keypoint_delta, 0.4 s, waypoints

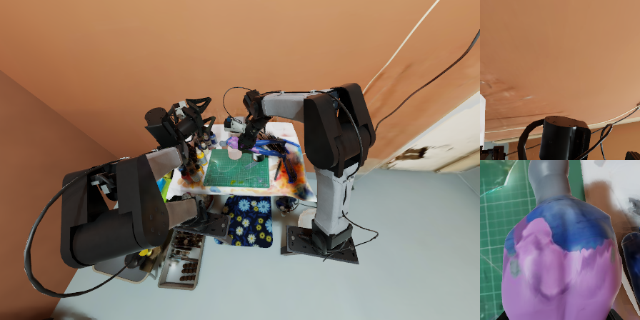R -32 462 432, -49 87 9, 21 2 98, 55. L -135 286 449, 66 -7 75, 7 -99 -15, 84. Camera 548, -7 80 59, 100 9 0

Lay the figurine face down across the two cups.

R500501501496500475506502524 L498500502503496496503505498
